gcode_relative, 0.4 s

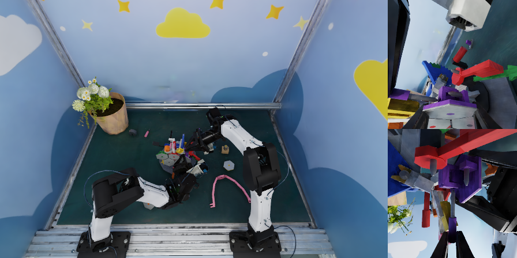R 340 -28 191, -19 85 -49, -98 -22 0, 8. L 321 -20 118, 99 -4 -16, -16 -48 -86, 53. Camera -122 -54 889, 63 0 -77, 0 -100 0

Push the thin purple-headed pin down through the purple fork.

T1 G91 G1 X0.1 Y-1.2 Z-8.0 A0.5 B0.0 C-1.6 S0.0
T2 G91 G1 X0.0 Y0.1 Z-0.4 A0.0 B0.0 C0.0 S12.4
